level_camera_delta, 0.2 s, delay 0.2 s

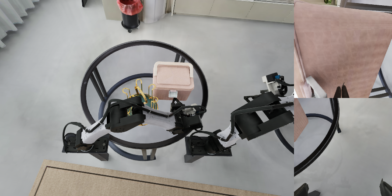R 502 633 370, -25 67 70, 95 2 32, 91. L 157 751 410, 0 24 97, 5 97 -24, 0. Camera 833, 1 87 49, 100 -1 0

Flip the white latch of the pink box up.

R500500500500500500501 L499457497499501501500
